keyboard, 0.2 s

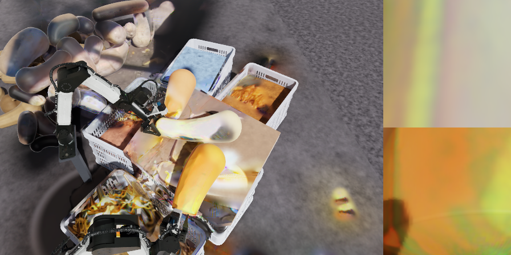R -47 1072 452, 32 16 93, 95 2 -32, 53. L -151 1064 888, 72 61 -31, -21 -23 -95, 94. Camera 1098, 0 77 64, 100 0 0

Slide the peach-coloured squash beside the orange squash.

R> w1 x2 L> r1
